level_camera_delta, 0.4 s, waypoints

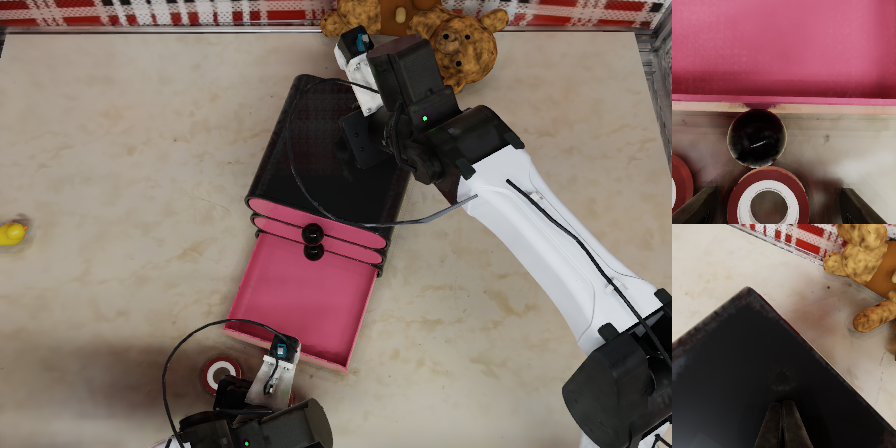R 39 688 423, -34 74 58, 86 0 51, 0. L -69 868 95, 15 87 47, 95 0 -31, 80. Camera 885, 1 93 37, 100 -1 0

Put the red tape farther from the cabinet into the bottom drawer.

R502515498496500498500 L498501499499500501501
